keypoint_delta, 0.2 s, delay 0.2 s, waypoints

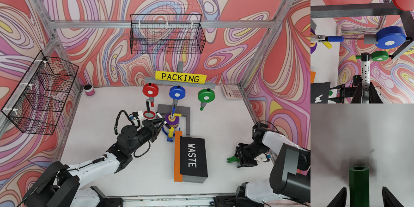R 413 841 311, -20 98 -2, -7 -3 -100, 50. L 34 626 407, 75 2 67, 1 -100 1, 9. Camera 872, 0 78 63, 100 0 0

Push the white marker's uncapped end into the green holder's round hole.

R501502503498499454505502554 L499500501500509499501491500
